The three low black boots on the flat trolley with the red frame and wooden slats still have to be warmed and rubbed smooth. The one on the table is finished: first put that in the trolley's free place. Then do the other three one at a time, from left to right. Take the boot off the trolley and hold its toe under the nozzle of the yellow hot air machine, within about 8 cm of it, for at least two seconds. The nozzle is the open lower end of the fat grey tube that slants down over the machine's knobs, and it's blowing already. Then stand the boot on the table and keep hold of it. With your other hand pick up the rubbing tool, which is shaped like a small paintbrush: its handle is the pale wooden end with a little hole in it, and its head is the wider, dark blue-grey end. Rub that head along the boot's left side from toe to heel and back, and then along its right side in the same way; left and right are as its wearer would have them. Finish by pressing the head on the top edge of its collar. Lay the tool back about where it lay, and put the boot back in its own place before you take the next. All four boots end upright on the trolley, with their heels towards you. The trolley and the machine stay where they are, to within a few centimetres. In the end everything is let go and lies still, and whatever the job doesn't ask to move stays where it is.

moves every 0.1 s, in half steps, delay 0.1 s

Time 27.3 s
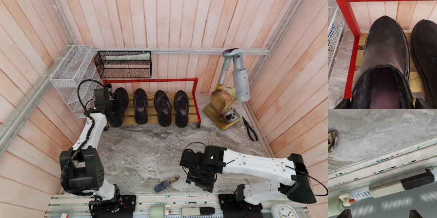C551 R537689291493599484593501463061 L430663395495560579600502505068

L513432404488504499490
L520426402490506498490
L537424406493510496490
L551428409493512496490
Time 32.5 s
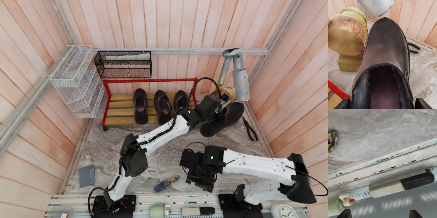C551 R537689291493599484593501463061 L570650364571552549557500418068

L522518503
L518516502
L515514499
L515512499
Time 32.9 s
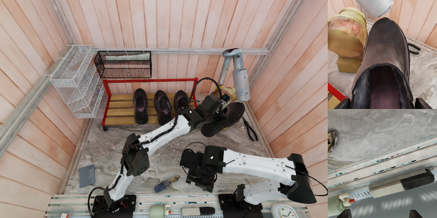C551 R537689291493599484593501463061 L571651365571552548557500418068

L513512499
L513512499
L511514498
L506510499
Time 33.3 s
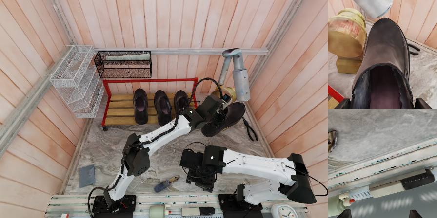C551 R537689291493599484593501463061 L572652365571551548556500417068

L502504500
hold
L497494503
L498494501
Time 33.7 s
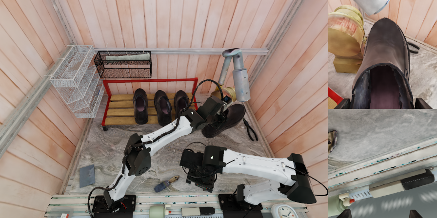C551 R537689291493599484593501463061 L573653364571552548556500417068

L498494501
L498496501
L498496501
L498496501
L498496501
hold
L498496500
hold
hold
L498496500
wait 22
L490502491500510500490
L479504483500520502490
L459512476499528506490
L442518476496532509490
L426524476496534509490
L420534473495536511490
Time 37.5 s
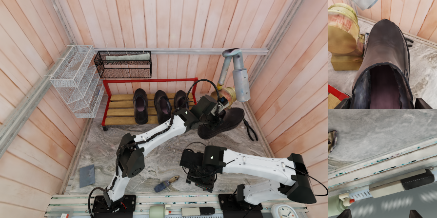C551 R537689291493599484593501463061 L566653361574553540547500412068

L432538467493534511490
L437542464491534510490
L434548459489536510490
L426558456487536511490
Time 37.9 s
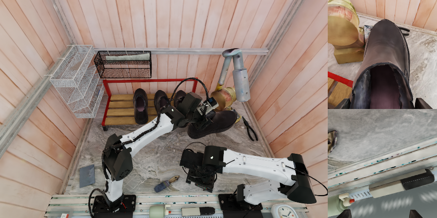C551 R537689291493599484593501463061 L554653360577555532537502407068

L418562456485534513490
L417562453483532512490
L418566447481534512490
L417570443479534511490
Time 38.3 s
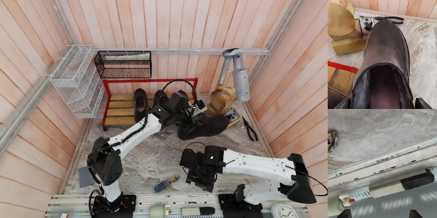C551 R537689291493599484593501463061 L541656358578557525528503404068

L416574439477534511490
L419576435474534512490
L417576433475534510490
L418576431473536508490
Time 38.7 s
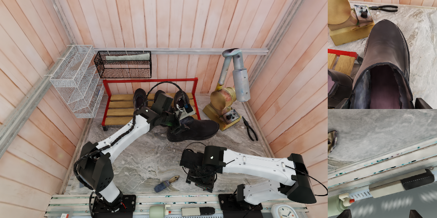C551 R537689291493599484593501463061 L528659355578559518520505402068

L416576428473534508490
L414576428472534506490
L415576426472534504490
L417574425471534501490
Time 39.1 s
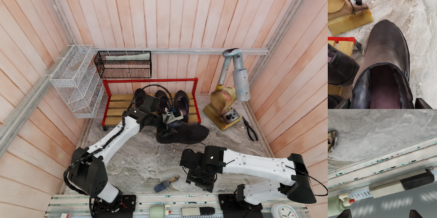C551 R537689291493599484593501463061 L514664353577562514512508401068

R481504504499506504500 L419574425469530499490
R462506505496512507500 L419572425468528496490
R447508506495516511500 L426568424466526494490
R426510507493524513500 L430564425465522490490
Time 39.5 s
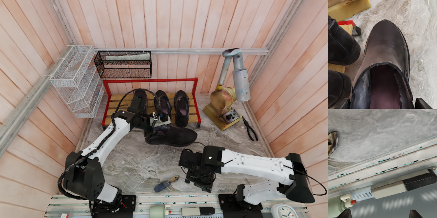C551 R535690292493598484592501461061 L499669353576564513506513401068

R409512509492528515500 L432562424464520487490
R418508507492524515500 L453554421463520485490
R416512508492526515500 L463548423461516484490
R411512509491528512500 L471544423460516480490
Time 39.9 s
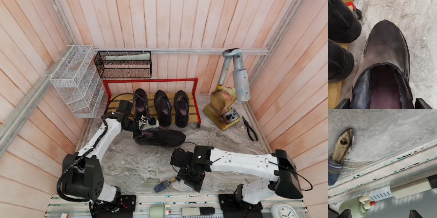C551 R525694293488598482587502451061 L486675353573567514503518402068

R424510508491522510500 L484538422456514479490
R421512512491522510500 L489538427454510479490
R429512512491522510500 L499536428452508476490
R429512514491522510500 L501536428450506476490
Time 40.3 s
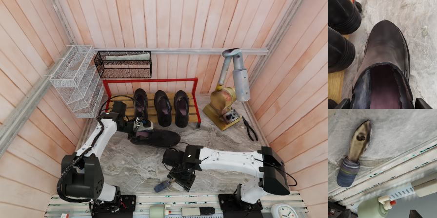C551 R515697295484597481581502442061 L479676354572567516501522402068

R437512516494520509500 L507534428448504475490
R447508516494516507500 L518530426446506475490
R455506516494514507500 L522528425446506475490
R462504513494512507500 L524526426447506473490
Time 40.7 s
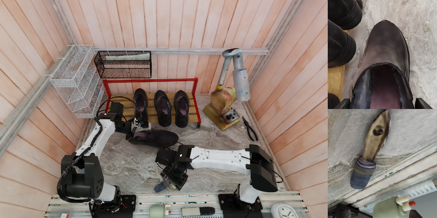C551 R507700296481596480577502436061 L477678354572567517501523403068

R469504511497510505500 L524528426446506475490
R475500510497510505500 L524528426446506475490
R475502510497508505500 L523522431448506475490
R476504513497508503500 L521512439456506477490
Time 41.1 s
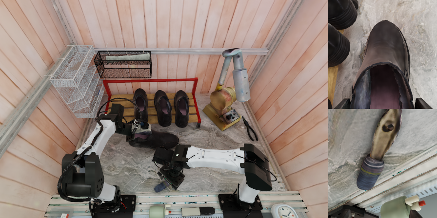C551 R504701297480596479575501433061 L478680351573567512501517401068

R474506512498508501500 L518498449466504479490
R476504513498508501500 L515488456476502482490
R481502510497506503500 L512486466479502485490
R488498507497504503500 L509488471484502490490
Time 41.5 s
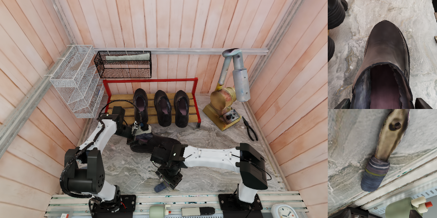C551 R502702298480596479573500432061 L479682348577563504500506400068

R490498508 L505492479487500495490
R490498506 L503496486490500498490
R490498506 L502498492
R491498504
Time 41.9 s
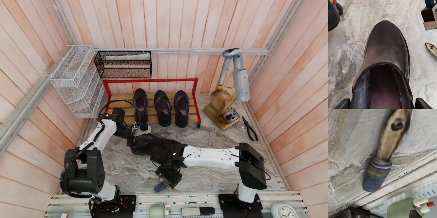C551 R502702299480596479573500431061 L480681345580560501500501400068

R493498502
R496498501
hold
hold
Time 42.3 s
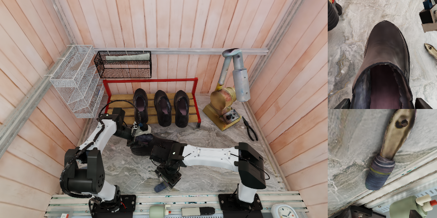C551 R501702299479595478572501431061 L480681345580560500500500400068

hold
R501518502 L502514511507500498490
R503536505500502500500 L501530521514500495490
R503558503 L501550515512500495490
R508574500 L500562508505500495490
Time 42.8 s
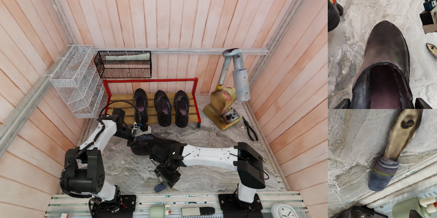C551 R500704300477595479572502430061 L480682345580559501500502400068

R507556498 L498546508
R502548499 L497538503500500498490
R500542500 L498528500500500498490
R504540499 L498526493
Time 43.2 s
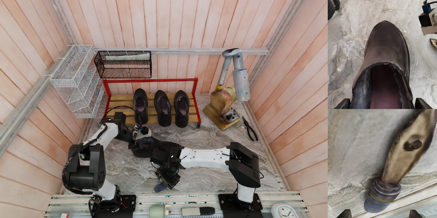C551 R500712300478595479571501430061 L480689345581559501500501400068

R507538498 L491530494496500501490
R507530498 L488530497
R507524498 L486532499499500504490
R511520497 L488528497
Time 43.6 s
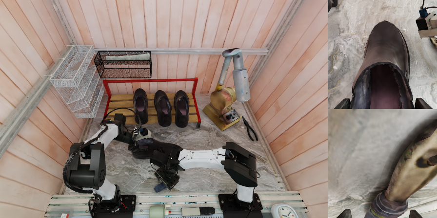C551 R499716300477595479571502430061 L480692344581558500500499400068

R514520495 L489530495500500508490
R514520495 L487532495498500510490
R514518495 L487532495498500510490
R514516495 L487532495498500510490
